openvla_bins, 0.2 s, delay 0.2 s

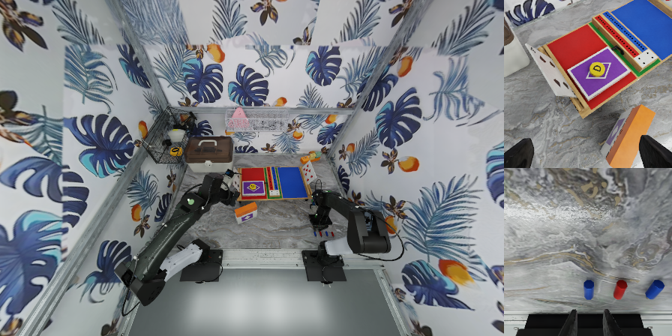R 361 342 829, 2 85 53, 100 -3 2, 22. L -103 108 721, 37 -6 93, 86 40 -32, 89. Camera 899, 1 -63 -78

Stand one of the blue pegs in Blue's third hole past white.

128 128 128 128 128 128 61 128 128 128 128 128 128 250
